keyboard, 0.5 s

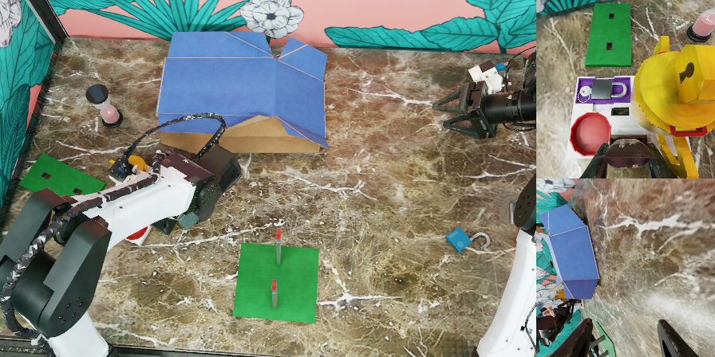R 336 794 501, -75 61 26, 58 79 -20, 56. L -245 806 325, -64 70 32, 44 -1 90, 35. Camera 873, -2 91 42, 100 2 0

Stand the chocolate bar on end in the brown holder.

L> d6 s10 k3 q2 z15
